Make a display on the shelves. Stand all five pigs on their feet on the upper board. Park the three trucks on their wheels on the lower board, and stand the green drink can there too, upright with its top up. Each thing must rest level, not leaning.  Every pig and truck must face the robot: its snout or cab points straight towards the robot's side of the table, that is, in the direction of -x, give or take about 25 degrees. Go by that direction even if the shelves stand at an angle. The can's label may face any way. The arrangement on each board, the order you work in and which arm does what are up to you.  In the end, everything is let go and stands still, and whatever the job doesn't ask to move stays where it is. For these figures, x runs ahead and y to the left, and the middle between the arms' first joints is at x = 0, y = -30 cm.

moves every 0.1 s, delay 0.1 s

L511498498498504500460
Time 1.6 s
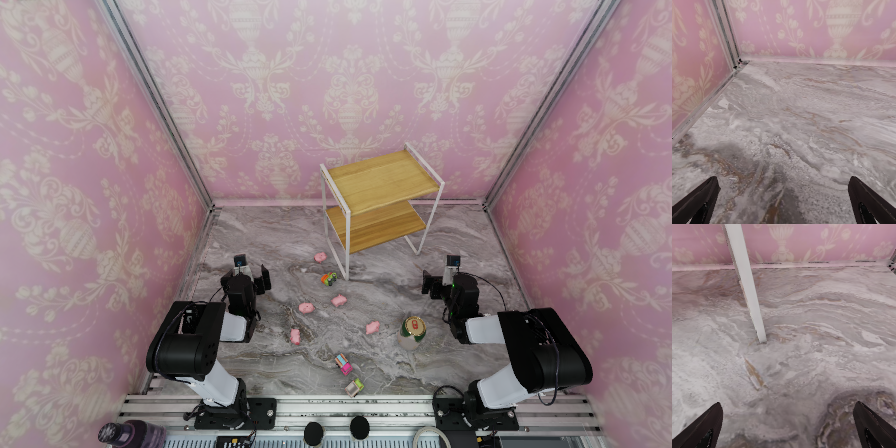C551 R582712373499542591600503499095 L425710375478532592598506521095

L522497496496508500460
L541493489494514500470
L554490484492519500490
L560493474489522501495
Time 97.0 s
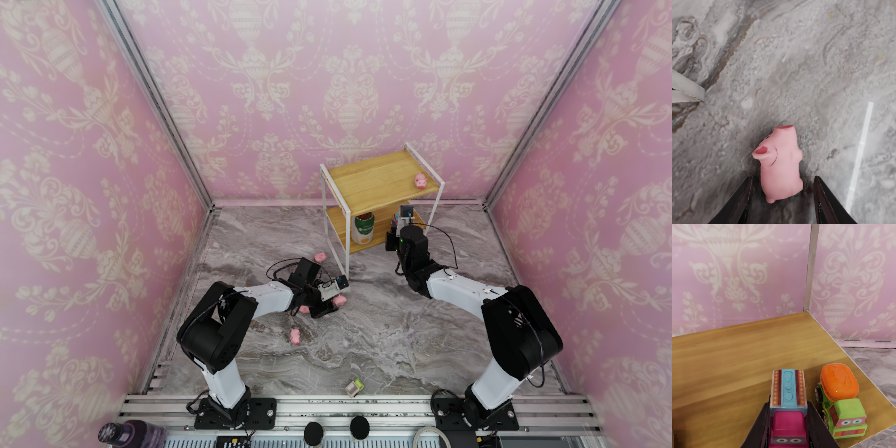C551 R546680399496526596600501504027 L495727351558579519531500405045

R493504503500496499490 L504499505502498501500
R494507501500496500490 L504498505502498501500
R495509500500497500490 L504498504
R496508499499497500490 L503498504
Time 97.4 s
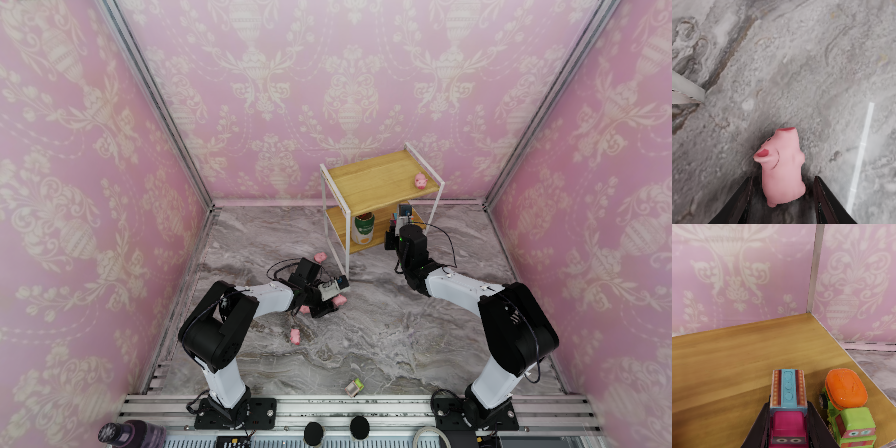C551 R546680401495525597600500505027 L496727352558579519531501405045

R496507498499497499490 L503498503
R497506497499497499490 L503498503
R496507497499497499490 L503498504
R497507497498497499490 L503499504
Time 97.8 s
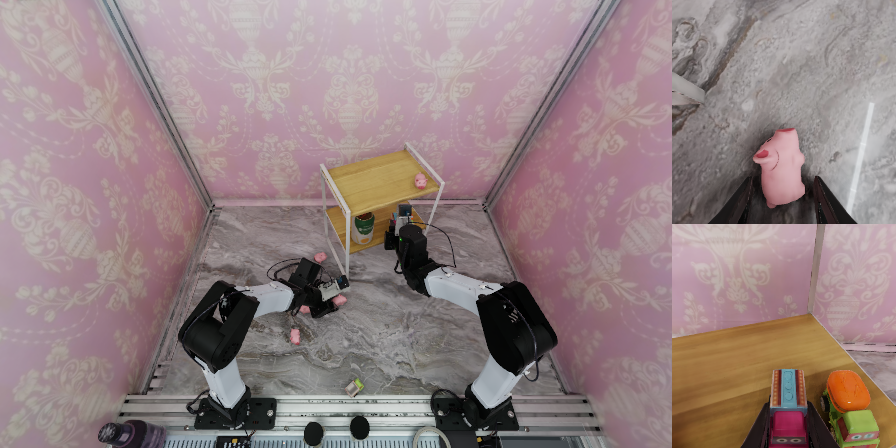C551 R545680401495525597600500505027 L496727352558579519531501405045

R497508497498497499490 L503498504
R497508497498497499490 L503498504
R496508497498497499490 L503498503
R496508497498497499490 L503498504
R497508497498497499490 L503498504
R497508497498497499490 L502498504
R496508497498497499490 L503498504
R496508497498497499490 L502498504
R496508497498497499490 L502498504
R496508497498497499490 L502498504
R496508497498497499490 L502498504
R497508497498497499490 L503498504
R498508497 L503498503
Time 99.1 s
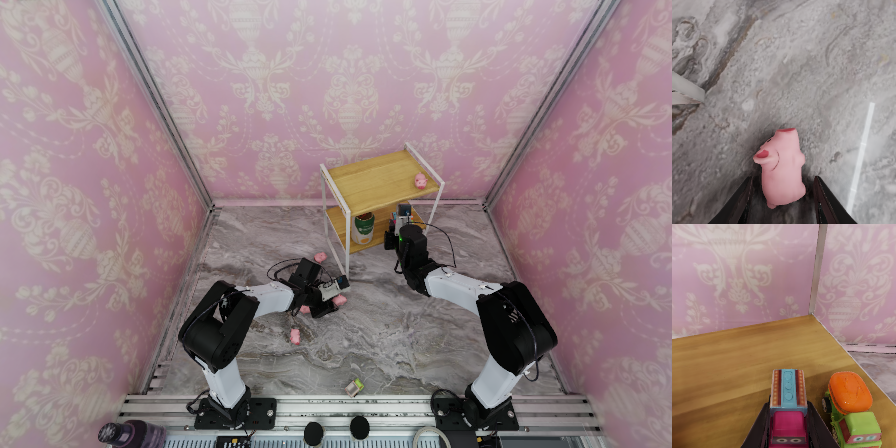C551 R545680401494524597600500506027 L496727352558579520531501405045

R499507497 L503498503
R500507497 L502497504
R501506498 L502497504
R501506498 L502497504
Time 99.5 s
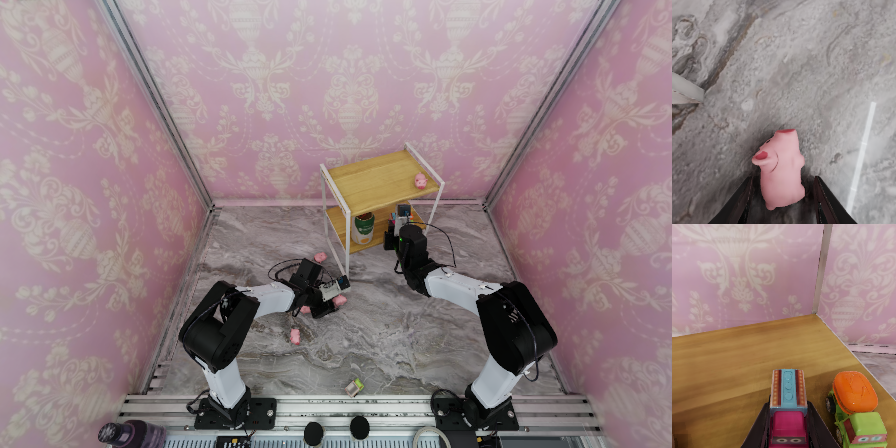C551 R544681401492525597600500508027 L496727352557579520532501405045

R501506498 L502497504
R501506498 L502497503
R501506498 L502497503
R501506498 L502498502
R501504499 L502498502
R501502499 L502498501
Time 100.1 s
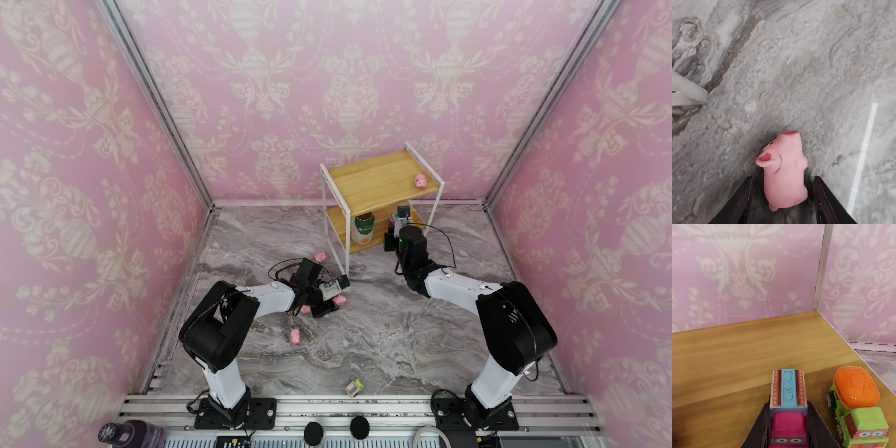C551 R544682400492526596600500508027 L496727352557579521532502405045

L501499501
hold
R500501499500500500519 L501499501500500500460
R500501499500500500519 L501499501500500500460
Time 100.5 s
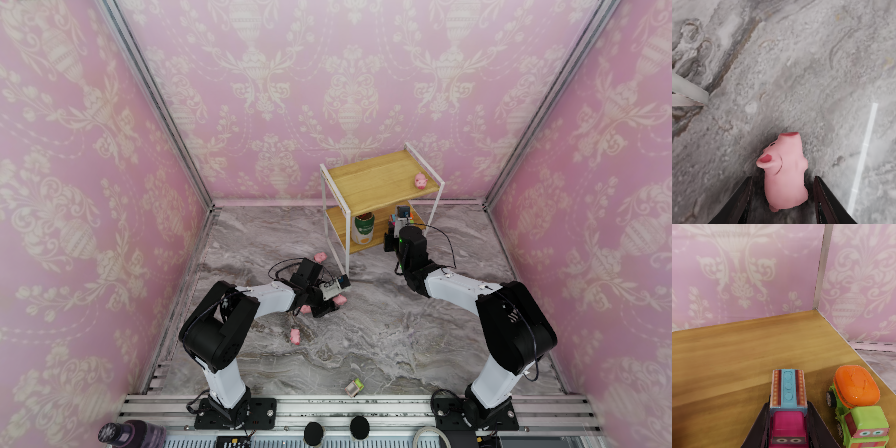C551 R544682400492526596600500508027 L496727352557579521532502405034

R500501500500500500517 L501499501500500500476
L501499501500500500485
L501499500500500500485
L500500500500500500485
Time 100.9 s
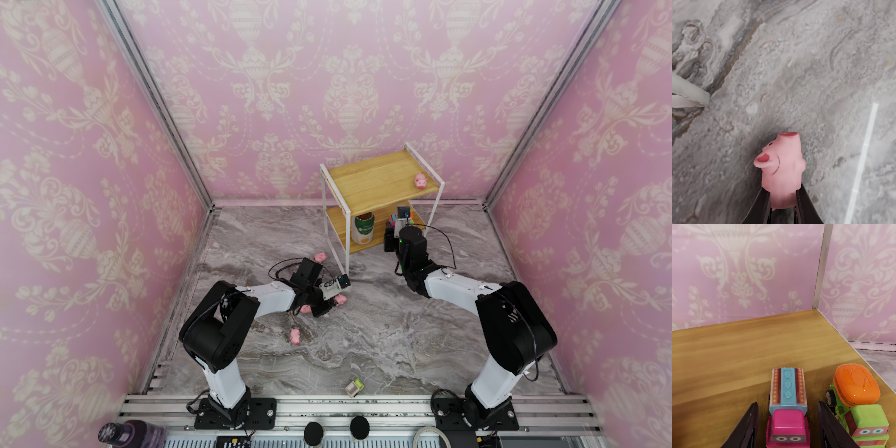C551 R545682400492526596600500508044 L497727353557579521532502405016

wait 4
R501496490 L498489499
R502492480 L497477498
R502485462 L498458500502502498490
R502473450501500501500 L499440502506504495490
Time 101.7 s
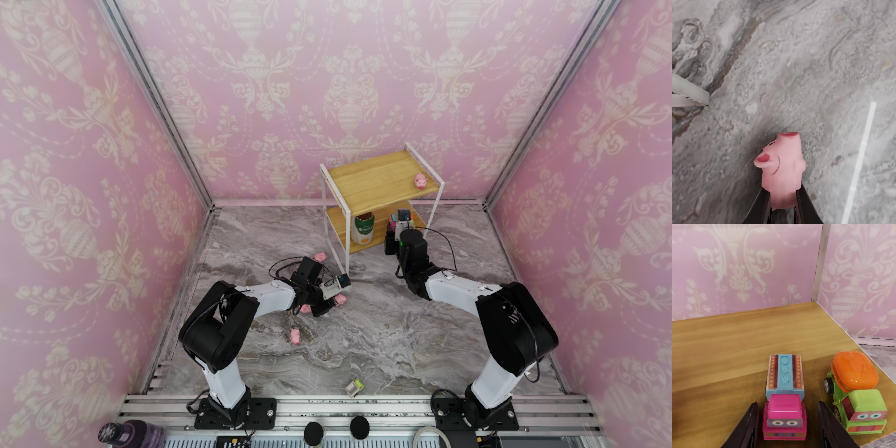C551 R546684397492528596600499508044 L496725352557580520532501405016

R490468443496494502500 L509436507514510489490
R481469442490489502500 L517442508519517484490
R476477442483485502500 L521451507522521482490
R473486439477481502500 L524452509526524481490
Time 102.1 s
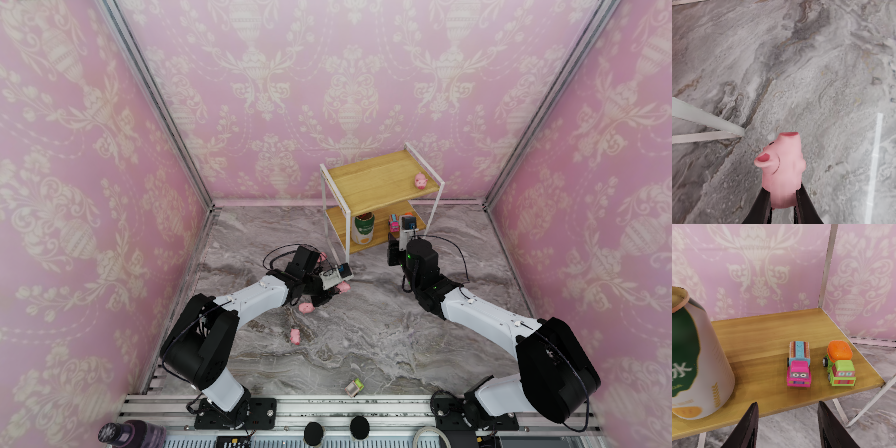C551 R542673381484528595599501516044 L500709355566571525525510404016

R470487438473479502500 L525446509531525480490
R470485436471478502500 L524443508534525479490
R469484435469478502500 L521442504536525479490
R470485435467478502500 L518443500537524480490
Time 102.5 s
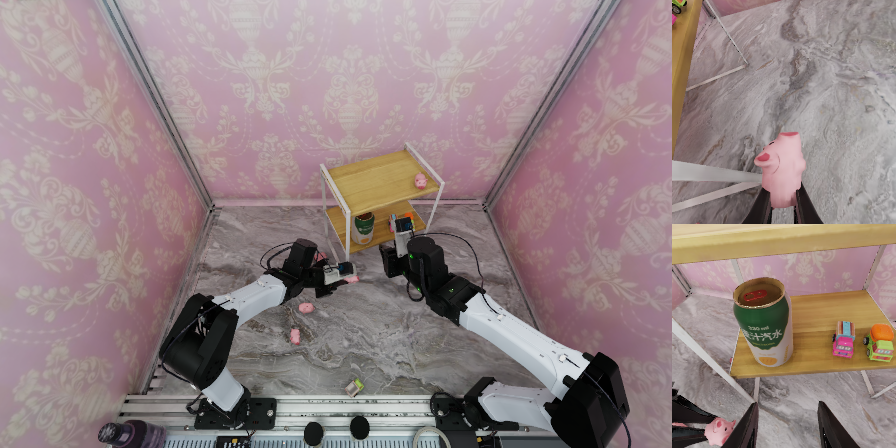C551 R533666368467542584594508533044 L506700358579556524511527404016

R476489439469481501500 L514446495538524481490
R482492444471484500500 L511448490539523483490
R489502454475488498500 L507450487539522484490
R494505462479491497500 L505452485539522485490
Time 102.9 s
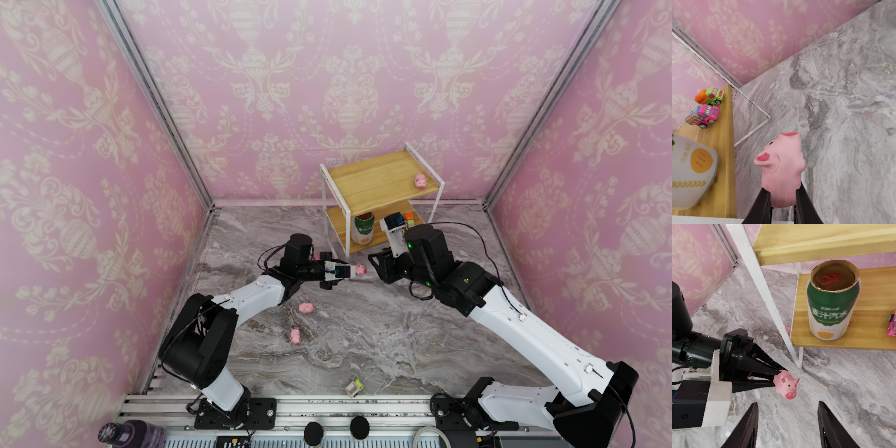C551 R523657353448559562584523549044 L512685360593530520498558419016

R499505472485495497500 L501458484536519487490
R501502479490497498500 L499464483532517489490
R501499485494499499500 L497474485525513491490
R501497489496499500500 L496480487520510493490
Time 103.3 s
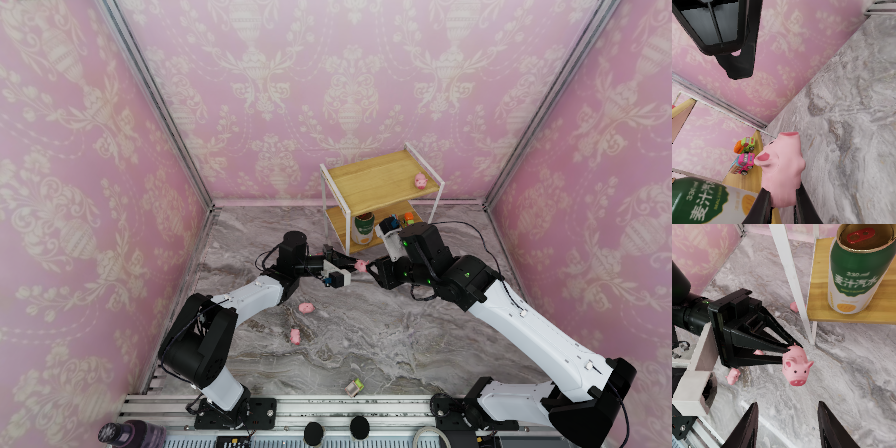C551 R522659347447568551583527550044 L515674357599514510495580441016

R500495491 L496488490513506496490
R500494492 L495493493508504498490
R500494492 L495497494505502499490
R500494492 L495498495504502499490
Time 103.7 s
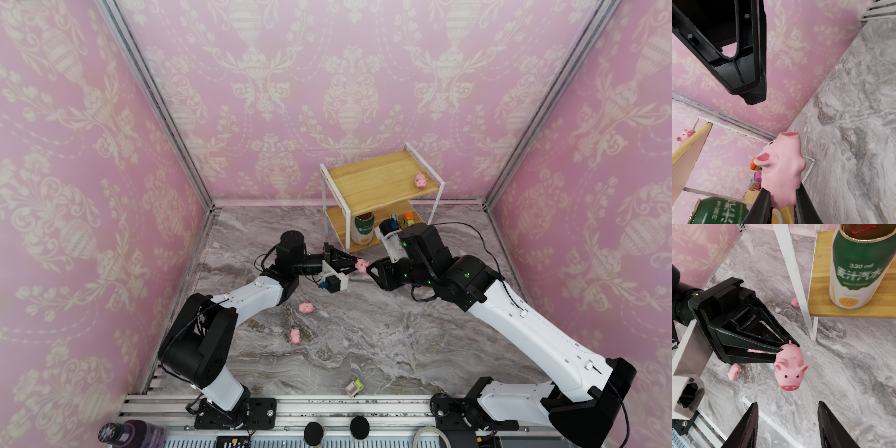C551 R522659346447569550582527549044 L515671356599509506495587450016

R500494494 L495498496503501499490
R500495494 L495498496
R500495494 L495499496
R500495495 L495499496
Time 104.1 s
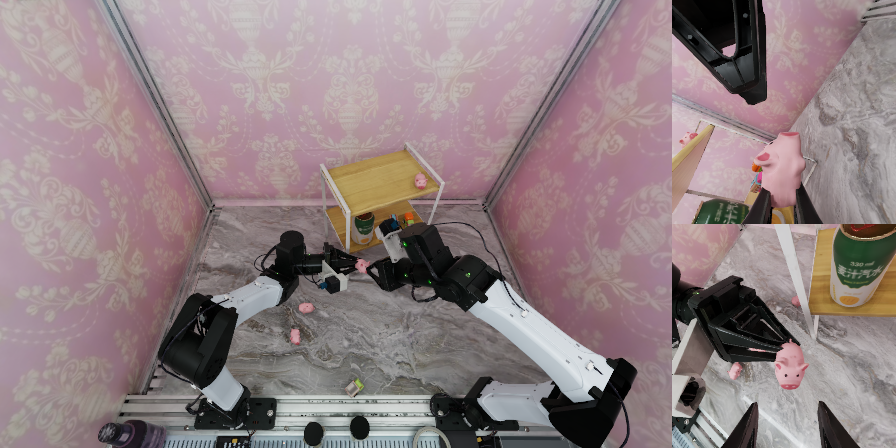C551 R522659345447569549582528549044 L515670355600508505495588452016

R500495495 L495499496
R500495495 L495498497
R500495495 L496496498
R500495495 L496496498
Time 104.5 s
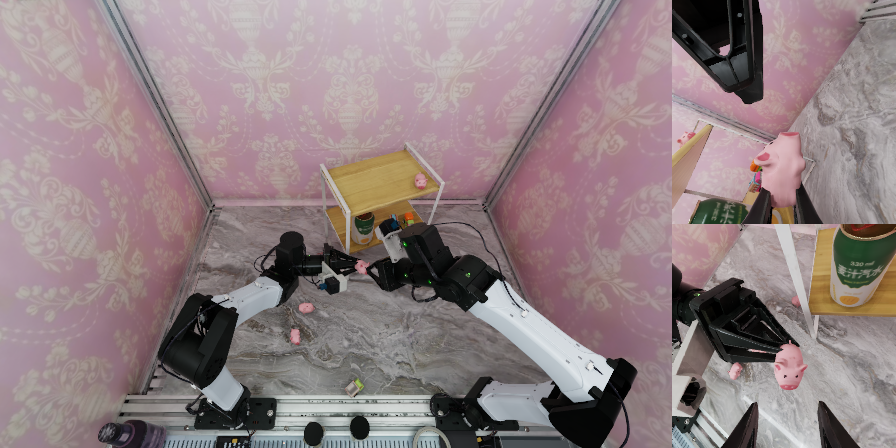C551 R522659345447569549582528549044 L515671355600508505495587451016

R500496495 L496496497
R500497496 L496497497
R501497498 L496497497
R501497498 L496497498
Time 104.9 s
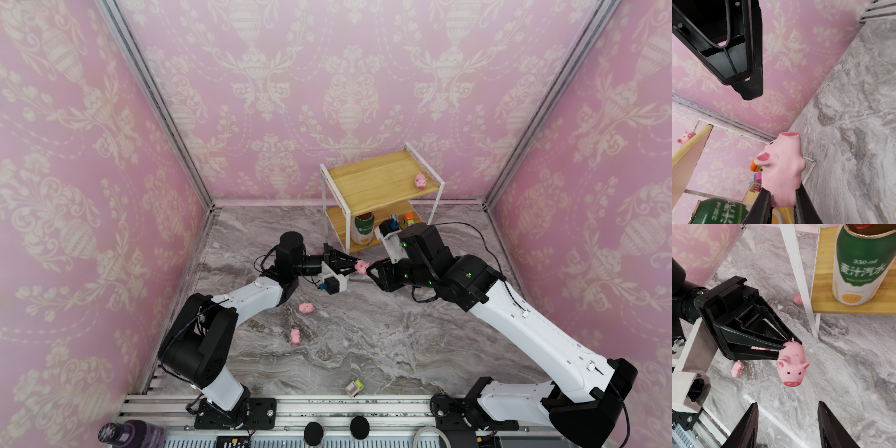C551 R521659344447570548582528549044 L515671355600508505495587452016

R501497499 L496496498
R501497499 L496496498
R501497499 L496496498
R501497499 L496496498
R501497499 L496496498
R501497499 L497496497
R501497499 L498497497
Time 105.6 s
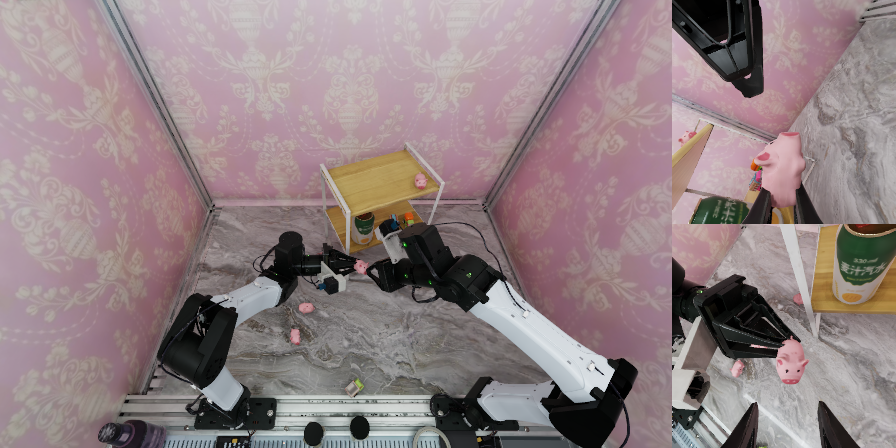C551 R521659344447570548582528549044 L514671355600508505495587452016

R501497499 L499497498
R501497499 L500498499
R500497499
hold
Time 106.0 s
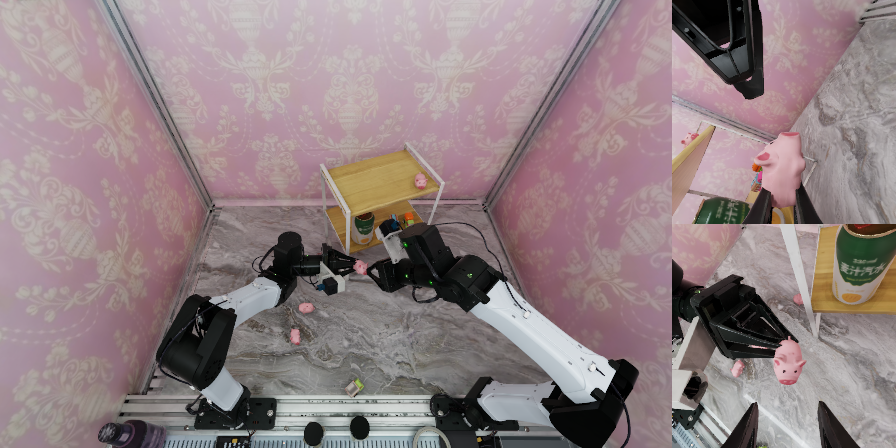C551 R522658344447569548582529549044 L514670355600508505495588453015

hold
hold
hold
R497507502501504504512
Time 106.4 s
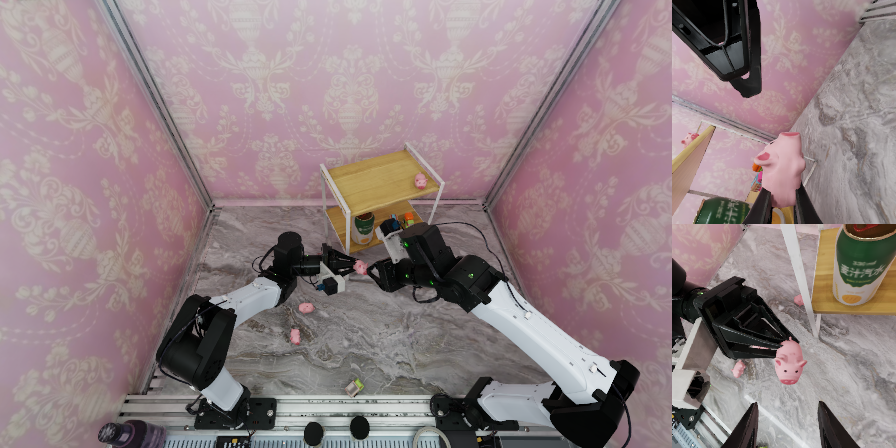C551 R522658344447569549582529549044 L514670355600508505495588453015

R495514504501509507512
R491520510501508507506
R488521516501507505500
R488514519502505503500
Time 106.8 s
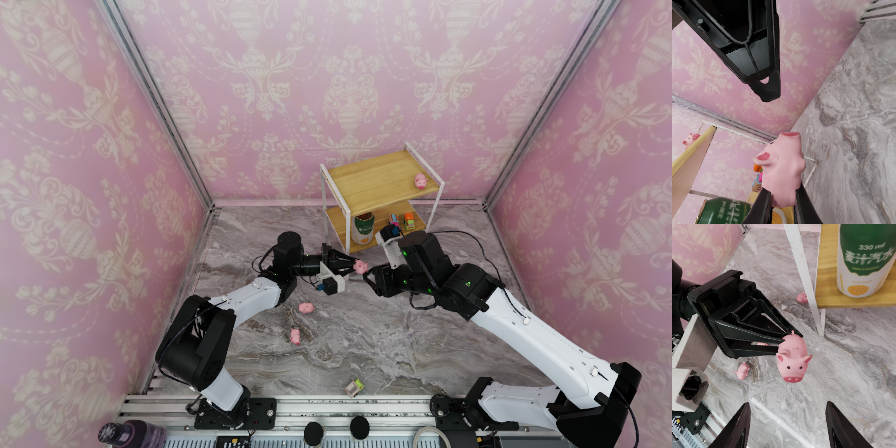C551 R520661343445567550582533546055 L514670354600508505495588453015

R488515519502504502500
R490517517502503500500
R491519515501503499500
R492519513
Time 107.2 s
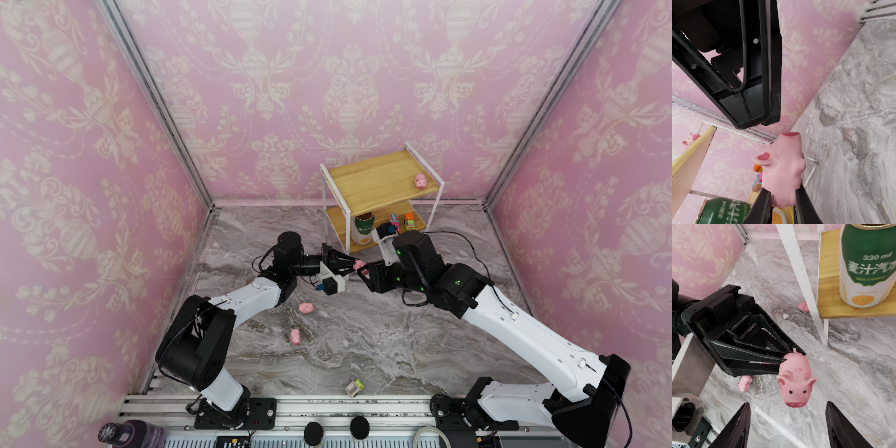C551 R517663347444564552582536545055 L514670354600508505495588453015

R493518512
R496516510
R496517510
R496518511
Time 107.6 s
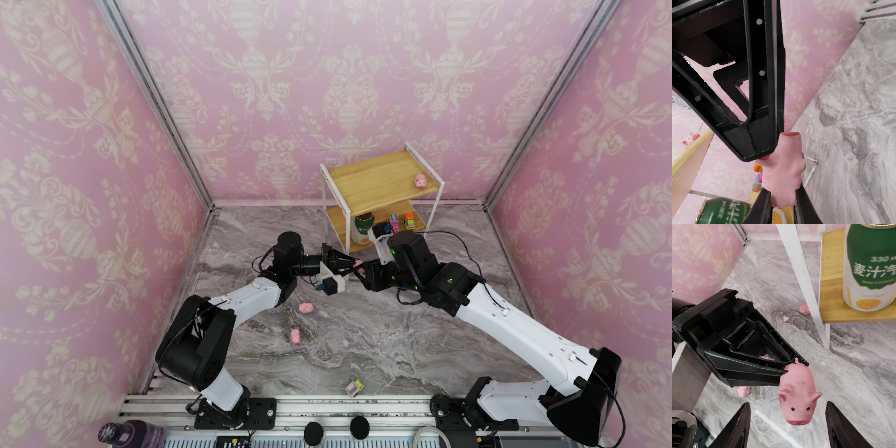C551 R515664348444564552582536544055 L514670354600508505495588453015

R495519511
R497518509
R499516507
R500514506
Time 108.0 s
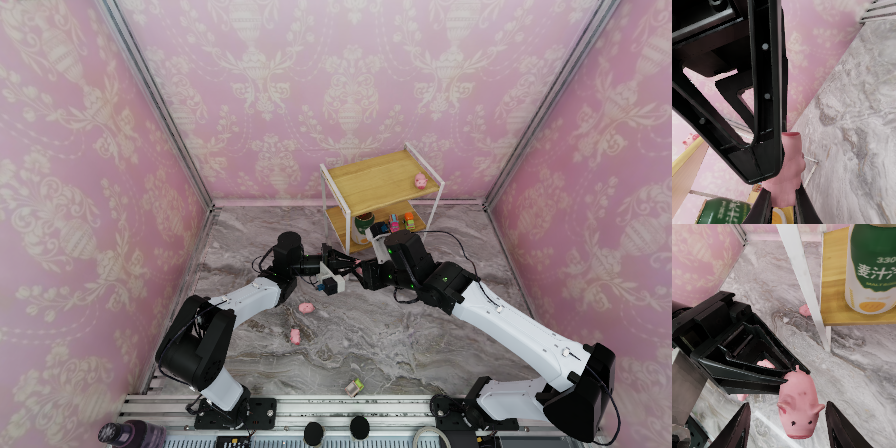C551 R514665350444564553582536544055 L514670354600508505495588453015

R500514506
R500514506
R500514506
R500514506
R500514506
R500514506
R500514506
R501513504
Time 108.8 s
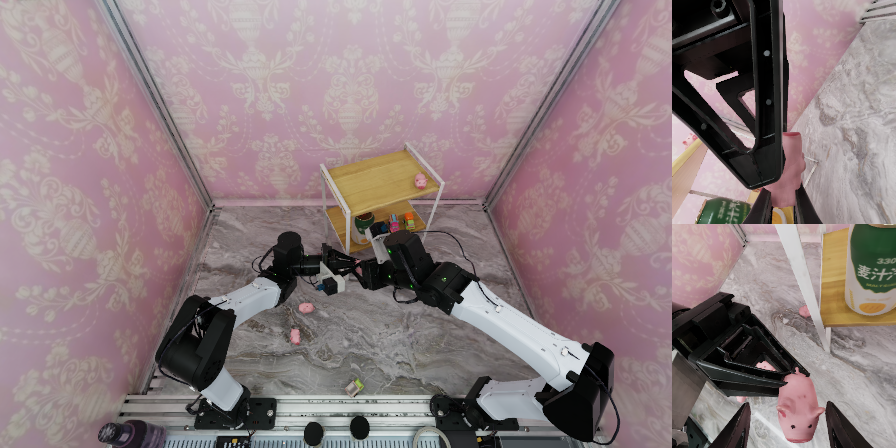C551 R514666350444564553582536544055 L514670354600508505495588453015

R501508503
R501502502
R500499502
hold
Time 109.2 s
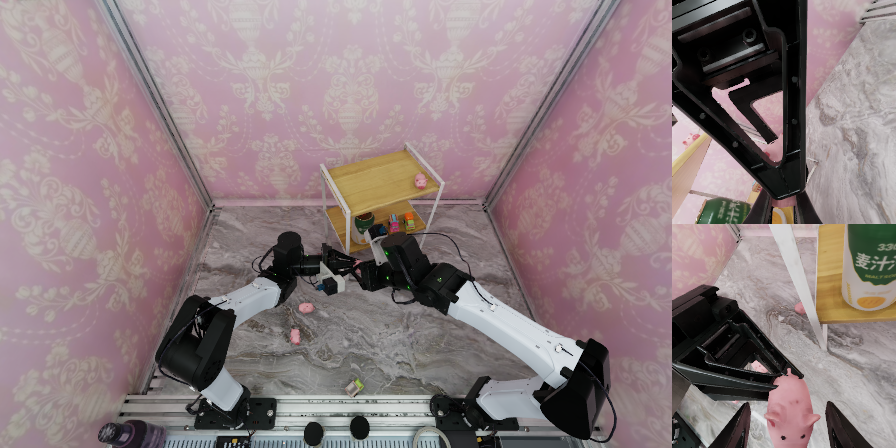C551 R514669351446565553583534543055 L514670354600508505495588453015

hold
hold
R500500500500500500460
R500501500500500500460
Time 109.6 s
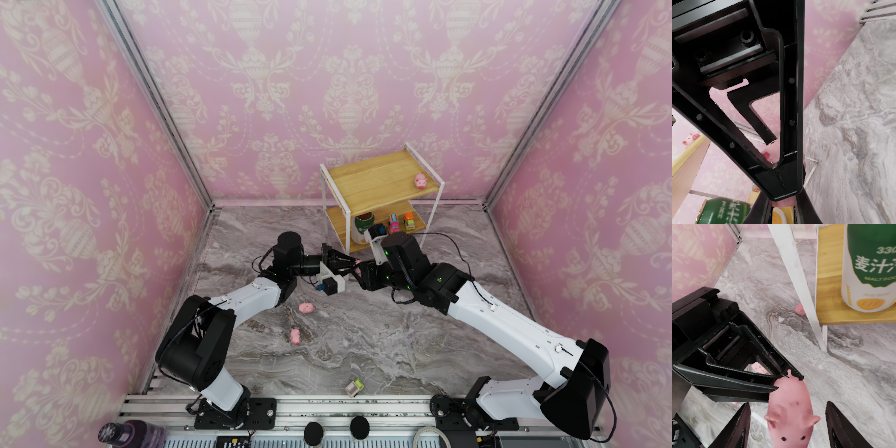C551 R514669351446565553583534543047 L514670354600508505495588453015

R500501500500500500463
R499500499500499500478
R499500499500499500478
R499500499500498500478
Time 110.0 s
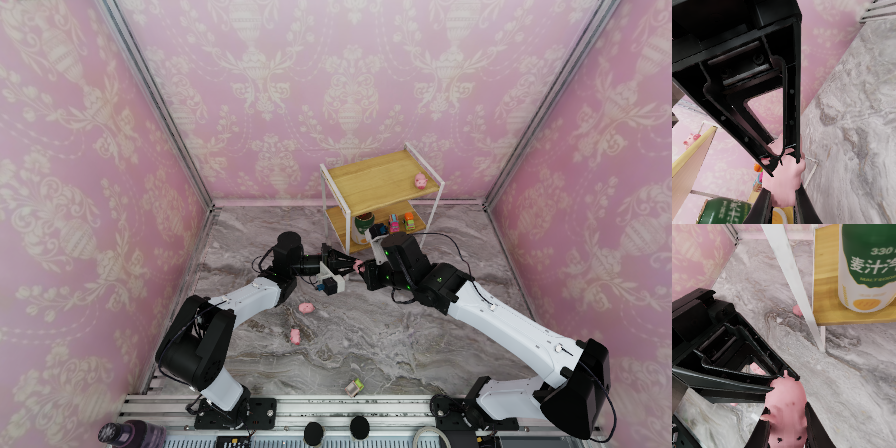C551 R514669351447565554584534542023 L514670355600508505496588453015

hold
hold
R499500499
hold
R499501499
R499501498
R499501498
R499501498
R499501498
R499501498
R499501498
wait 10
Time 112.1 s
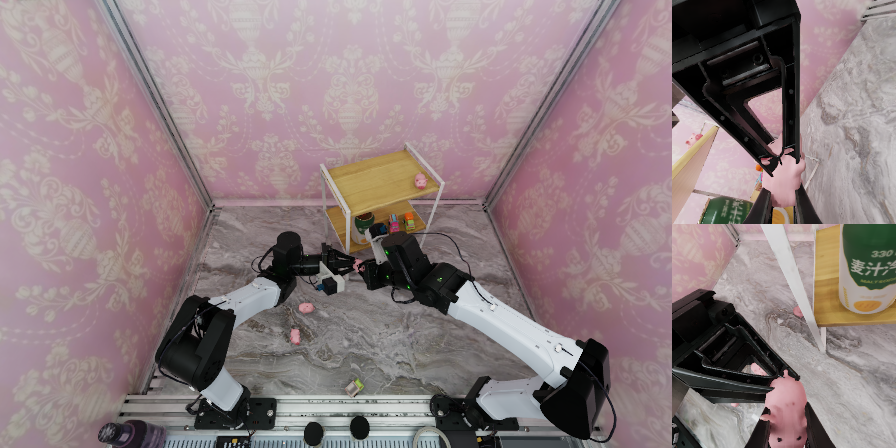C551 R514669352446565554584534542023 L513670355600507505496589454015

L500501500499500500530
L500501500499500500530
L500501500500500500523
R501500501498504502490
R502500502498505502490 L500496500504500499500
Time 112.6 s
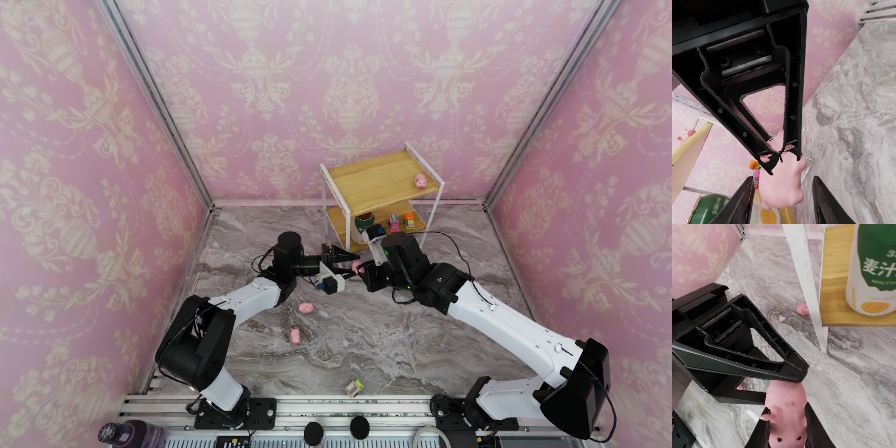C551 R513669351445565553582532547023 L513671355599509505495586450043

R502500502498505502490 L500496501505501499500
R502500503498505502490 L500495501505501499500
R503500503498505502490 L500495501506501498500
R503500503498505502490 L501493500507501498500
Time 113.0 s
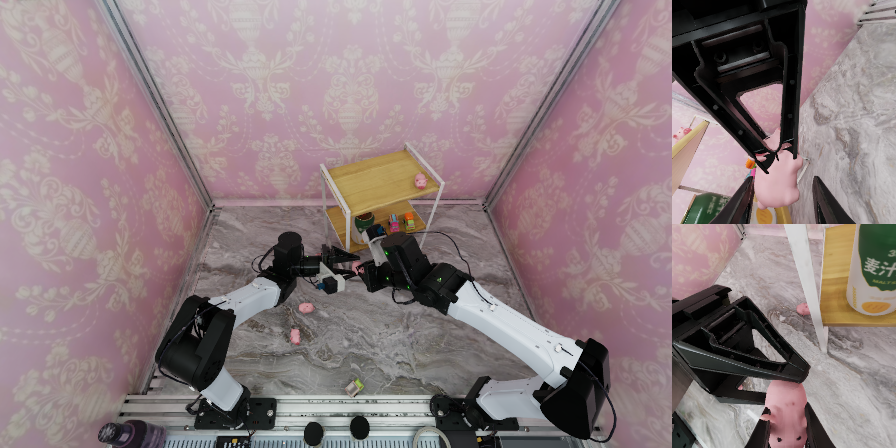C551 R513669351445565552582532547023 L513672354599510505494585448043

R503500503498505502490 L501493500507501498500
R502500503498505502490 L489492499507501498500
R502500503498505502490 L477491499507501498500
R508493497498505502490 L468494501501497501500
R514485491499504502490 L467496503496494503500
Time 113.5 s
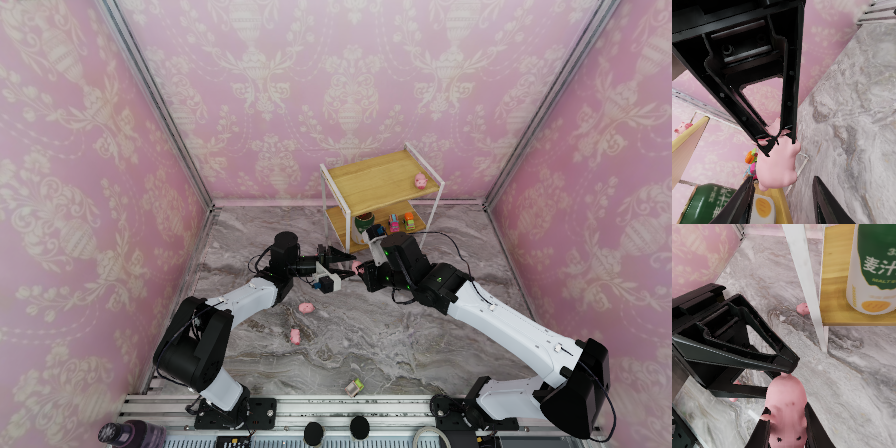C551 R513669351445565552583532546023 L509672355599510506495584447043

R520470497502508500490 L477504505488490508500
R523453504506513498490 L485515507481487512500
R521440524512519496490 L489523508477484517500
R519436538516525493490 L489524509476481520500
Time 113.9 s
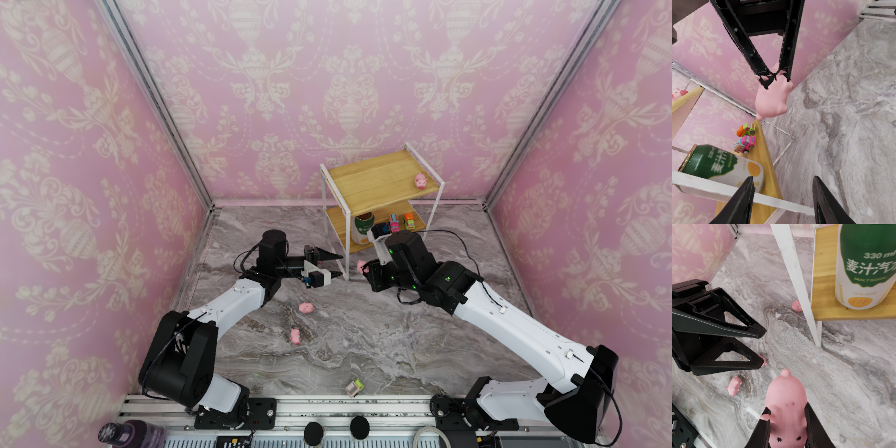C551 R517663350449566555585530544023 L502674356597520514495573432043

R519443547517530490490 L486527505476480522500
R521451550517533488490 L484530500476481524500
R525453549517535487490 L482536496476482527500
R529449548519536488490 L480537495477483528500
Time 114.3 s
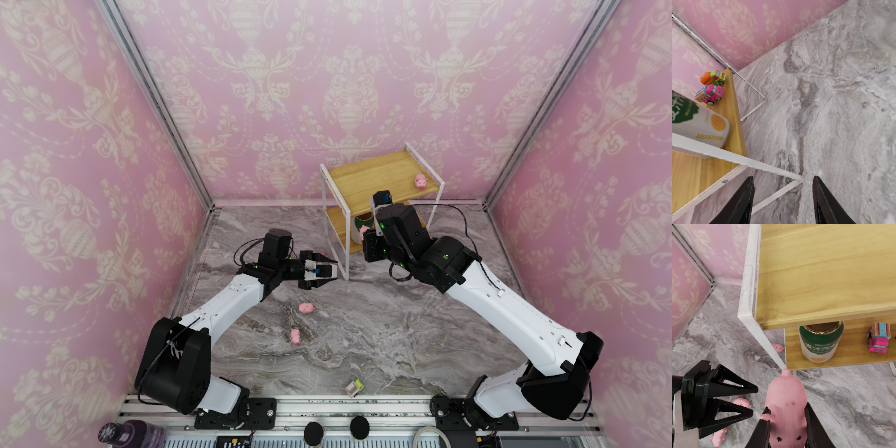C551 R518645363468558575595515528023 L497683356586546522496549413043

R528458544516530491490 L478540493478484530500
R527471540513525494490 L476544492478485532500
R523486531508517496490 L474548492479487534500
R520492526506512498490 L472549491480488536500
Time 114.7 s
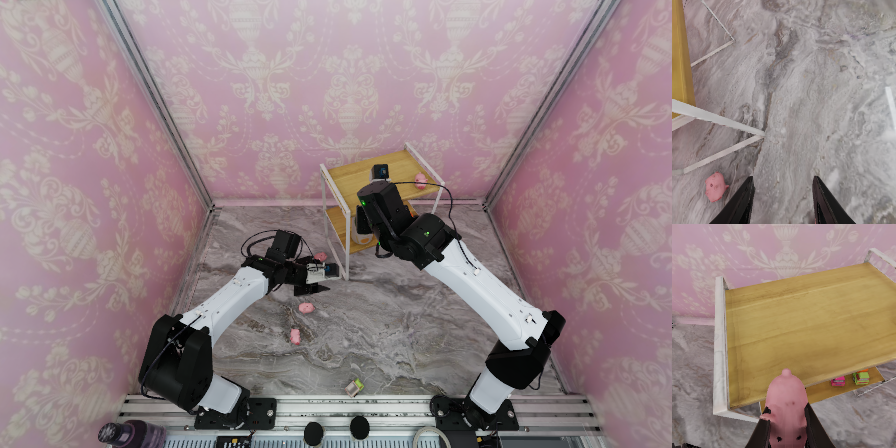C551 R520635376491549587600504508023 L491694353566573518499525403043

R517492517504509499490 L471544491483490537500
R512488511505507501490 L469539490485492537500
R509485507505506502490 L471530491489495534500
R510486506505506503490 L472523493491497530500
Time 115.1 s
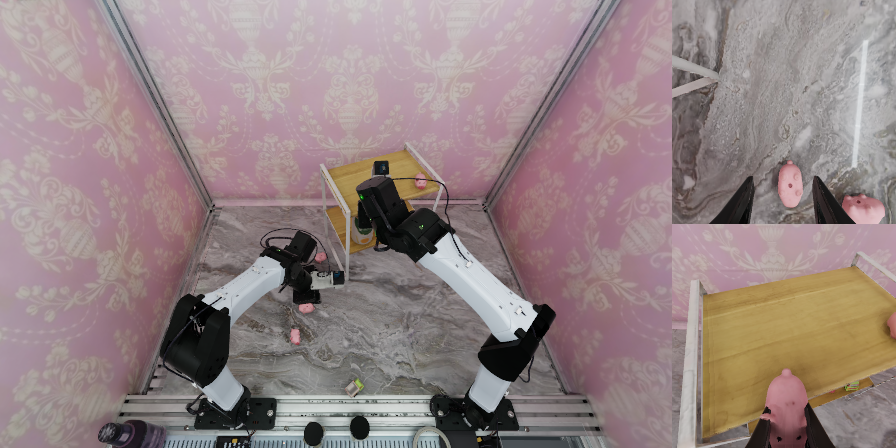C551 R523636380496549587600501504023 L483707348534594506505504400043

R509486506505506503490 L478515496494499523500
R509487506505506503490 L483510498497500518500
R509487506505506503490 L490506501499501511500
R509487506505506503490 L496504503501502507500
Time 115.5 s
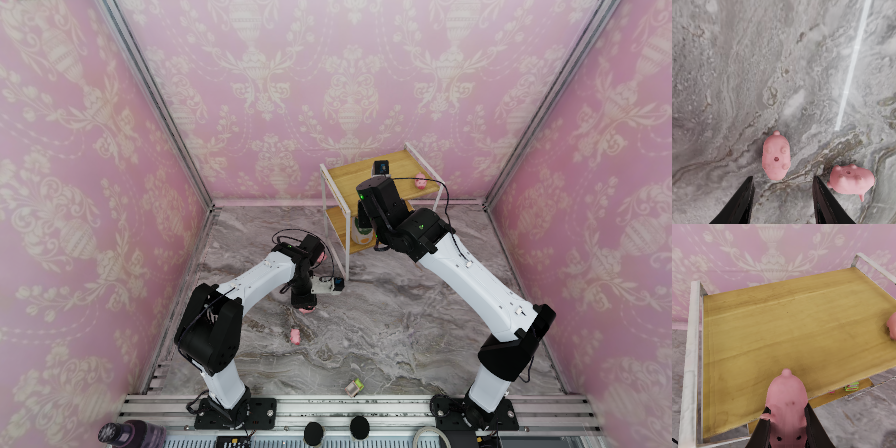C551 R523636380496549587600501504023 L476712345512599498508497400043

R509487506505506503490 L500502505501503503500
R509487506505506503490 L502502506502503502500
R508488505504505503490 L504502506502504501500
R506490504503504502490 L504502507502504501500
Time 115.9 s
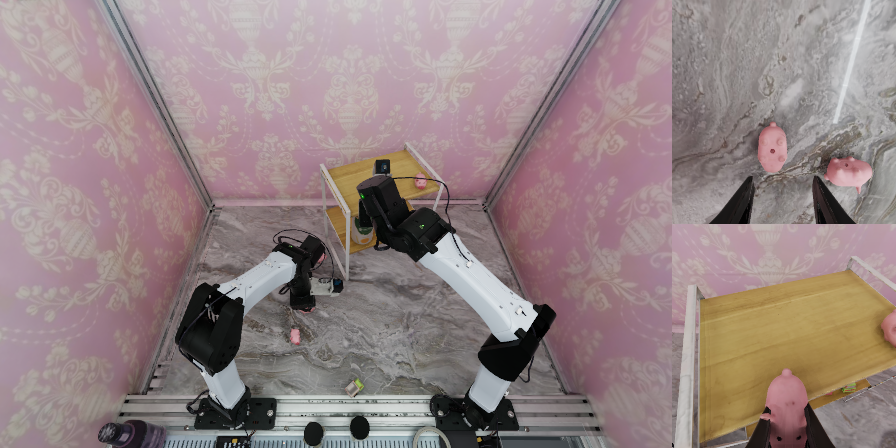C551 R524635381498547588600500502022 L474712345509600498510497401043

R503494502502503502490 L504502507502504501500
R501498501 L504502507502504501500
L505502506502504500500
L505502506502504500500
